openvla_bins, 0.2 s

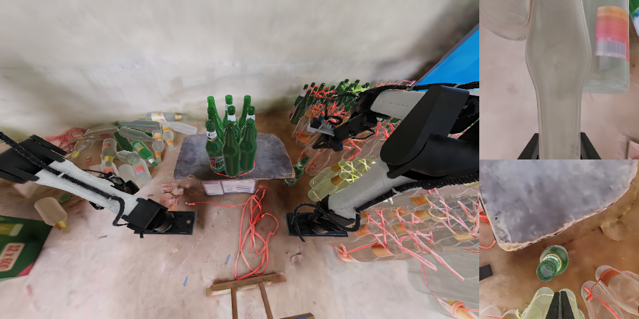R 325 -56 576, -47 38 80, 32 -77 56, 0. L -584 160 722, -38 4 93, 73 -60 33, 33. Camera 784, 0 -56 -83

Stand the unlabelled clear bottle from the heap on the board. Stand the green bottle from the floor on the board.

129 129 129 129 128 128 0 127 127 126 130 126 129 0
